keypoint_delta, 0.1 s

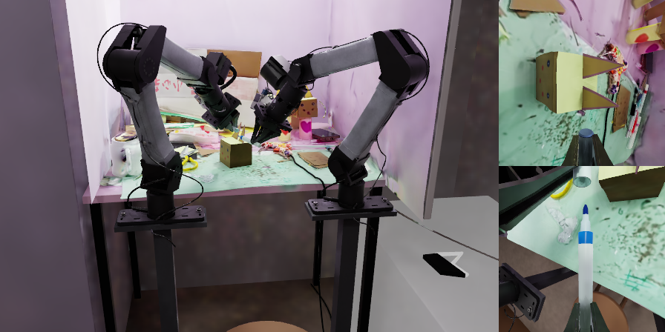R 16 386 1235, -56 81 16, 78 45 43, 10. L -51 376 1338, 33 74 59, 68 -62 40, 13. Camera 510, 0 35 94, 100 0 0

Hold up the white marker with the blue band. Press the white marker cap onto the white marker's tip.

R501499500508504505492495496 L501509499488512492505496501
